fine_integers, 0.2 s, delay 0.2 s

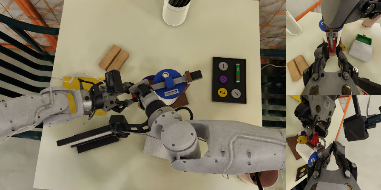R 407 9 212, 67 47 -57, 47 32 82, 0. L 400 17 129, 29 -89 -35, -95 -31 1, 24. Camera 215 -20 915, 23 2 -97, 7 -100 0
40703,935,21244,11364,21772,11486,0,40006,1695,12898,17381,-12450,12006,2380

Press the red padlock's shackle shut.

40878,904,19933,11345,21710,11516,0,39899,1648,12741,17389,-12465,11982,0
